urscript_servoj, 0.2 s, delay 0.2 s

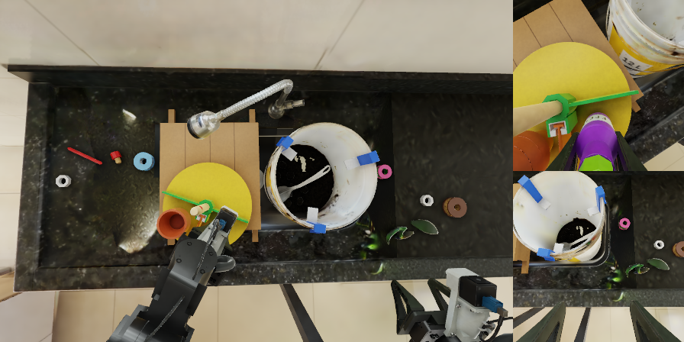R joints -26 68 62 -52 -14 -22, 287 -321 260, 57 0 -82, 0 -100 0, 69. L joints -26 98 68 -31 3 4, 373 41 168, 43 -26 -87, -51 -86 0, 37. Camera 459 -10 692, 8 -7 -99, -1 -100 6
servoj([-0.4480, 1.1943, 1.0838, -0.9029, -0.2518, -0.3769]) # right
rq_move(64) # right
servoj([-0.4499, 1.7031, 1.1918, -0.5369, 0.0472, 0.0751]) # left
rq_move(152) # left

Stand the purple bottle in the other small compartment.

rq_move(67) # right
servoj([-0.4546, 1.7180, 1.1579, -0.4911, 0.0333, 0.0673]) # left
rq_move(255) # left
